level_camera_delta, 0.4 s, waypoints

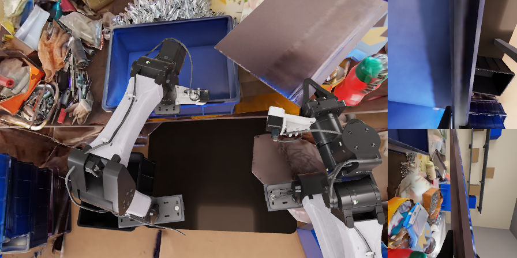R 190 562 243, -18 15 97, -2 -99 15, 8. L -154 734 278, -9 99 10, 2 10 -99, 7. Camera 873, -11 96 26, 99 11 0

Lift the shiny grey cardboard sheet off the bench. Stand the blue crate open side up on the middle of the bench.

R500500500500500500492 L504507485491502495493
